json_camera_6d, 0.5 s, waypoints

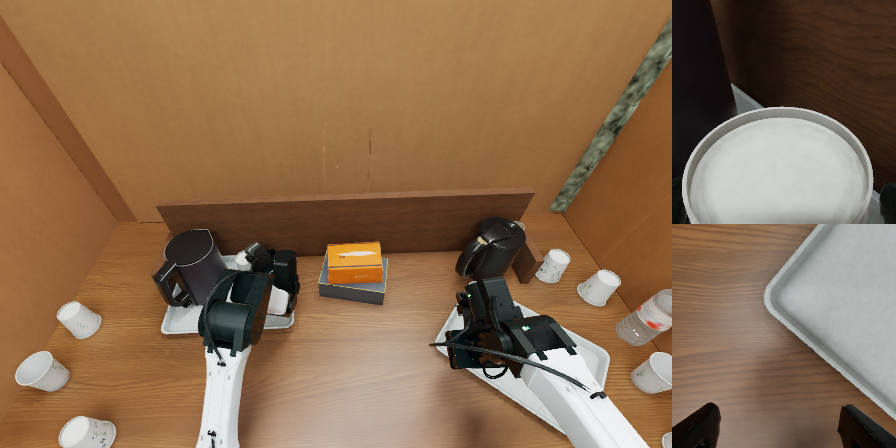R 266 261 665, 1 42 91, 100 -4 0, 54. L -263 120 956, -78 -28 56, 61 -57 56, 87. Camera 820, -2 -69 -73
{"right": {"position": [0.266, 0.261, 0.665], "rotation": [-0.034, -0.907, 0.419, 0.999, -0.037, 0.001], "gripper": 0.054}, "left": {"position": [-0.263, 0.120, 0.956], "rotation": [-0.159, -0.774, -0.613, 0.608, -0.566, 0.557], "gripper": 0.087}}

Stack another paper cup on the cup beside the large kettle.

{"right": {"position": [0.266, 0.261, 0.665], "rotation": [-0.034, -0.908, 0.419, 0.999, -0.037, 0.001], "gripper": 0.054}, "left": {"position": [-0.191, 0.153, 0.884], "rotation": [-0.285, -0.776, -0.563, 0.718, -0.562, 0.411], "gripper": 0.088}}
